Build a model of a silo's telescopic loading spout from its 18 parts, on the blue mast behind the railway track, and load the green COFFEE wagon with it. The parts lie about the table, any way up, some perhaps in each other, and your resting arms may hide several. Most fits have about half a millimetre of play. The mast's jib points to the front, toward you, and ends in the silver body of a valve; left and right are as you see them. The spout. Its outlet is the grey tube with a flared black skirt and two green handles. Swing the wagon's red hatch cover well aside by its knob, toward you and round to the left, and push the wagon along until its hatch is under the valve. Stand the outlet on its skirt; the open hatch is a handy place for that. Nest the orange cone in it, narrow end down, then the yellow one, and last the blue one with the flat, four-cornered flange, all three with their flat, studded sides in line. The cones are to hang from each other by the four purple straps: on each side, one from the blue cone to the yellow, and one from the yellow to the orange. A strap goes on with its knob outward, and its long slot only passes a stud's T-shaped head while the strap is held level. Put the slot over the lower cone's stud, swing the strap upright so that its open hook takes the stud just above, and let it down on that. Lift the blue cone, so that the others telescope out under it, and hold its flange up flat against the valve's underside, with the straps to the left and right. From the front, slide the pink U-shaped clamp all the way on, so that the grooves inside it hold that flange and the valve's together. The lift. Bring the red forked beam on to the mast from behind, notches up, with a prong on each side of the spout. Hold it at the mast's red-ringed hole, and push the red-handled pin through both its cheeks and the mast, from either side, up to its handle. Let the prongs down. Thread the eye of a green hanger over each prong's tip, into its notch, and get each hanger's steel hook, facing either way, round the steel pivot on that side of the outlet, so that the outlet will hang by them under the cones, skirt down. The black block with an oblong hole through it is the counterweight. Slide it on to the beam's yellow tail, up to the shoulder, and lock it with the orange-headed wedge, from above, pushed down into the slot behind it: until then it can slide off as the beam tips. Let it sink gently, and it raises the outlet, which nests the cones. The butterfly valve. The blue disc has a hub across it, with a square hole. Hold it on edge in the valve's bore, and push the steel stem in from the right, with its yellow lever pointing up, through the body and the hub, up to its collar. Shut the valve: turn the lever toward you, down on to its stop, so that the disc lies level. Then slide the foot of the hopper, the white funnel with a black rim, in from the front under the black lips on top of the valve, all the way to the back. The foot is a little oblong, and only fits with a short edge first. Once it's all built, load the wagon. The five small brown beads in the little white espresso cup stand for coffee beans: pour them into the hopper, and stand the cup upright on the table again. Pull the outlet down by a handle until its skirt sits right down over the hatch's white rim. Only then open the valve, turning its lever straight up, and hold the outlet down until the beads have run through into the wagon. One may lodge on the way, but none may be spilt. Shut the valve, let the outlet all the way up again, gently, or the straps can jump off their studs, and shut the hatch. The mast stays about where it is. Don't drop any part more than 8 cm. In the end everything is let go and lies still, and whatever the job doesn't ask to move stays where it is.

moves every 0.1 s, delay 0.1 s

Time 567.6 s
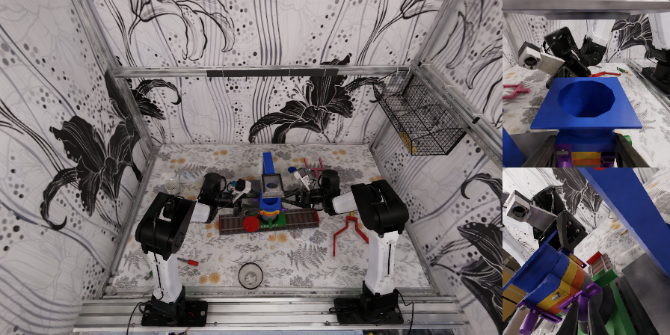C551 R527695376400503492496571571011 L508685369599513499499499400054

L498511499495499502490
L498511499495499502490
R500500500500501501490 L498511499495499502490
R500499500506501502490 L498511499495499502490
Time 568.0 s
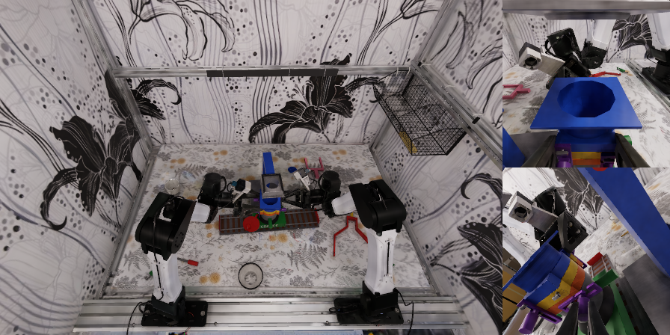C551 R527695376400502492495571571011 L508685369599513499499499400054

R500499500512500502490 L498511499495499502490
R501498500517500501490 L499511499495499502490
R501498499520500501490 L498511499495499502490
R501497499521500501490 L498511499495499502490
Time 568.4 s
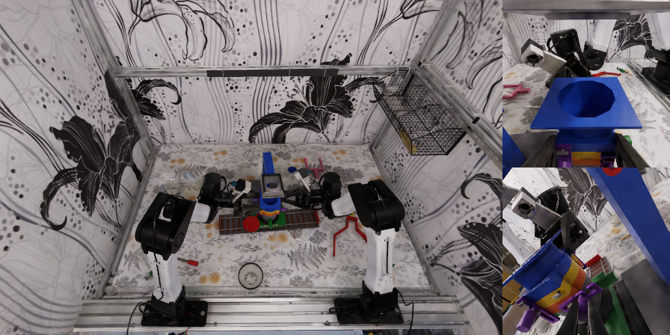C551 R527694376400501492494563578011 L508685369599513499499499400054

R501498498521500500490 L498511499495499502490
R501498498521500500490 L498511499495499502490
R501498497521500500490 L498511499495499502490
R501498497520500499490 L498511499495499502490
